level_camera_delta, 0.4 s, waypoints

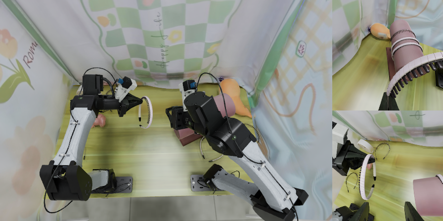R 15 601 306, -52 61 60, 85 41 33, 47. L -121 686 392, 86 43 26, 36 -18 -91, 3. Camera 954, -2 89 45, 100 2 0

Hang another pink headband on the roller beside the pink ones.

R430507510505510500501 L500500500500500500497
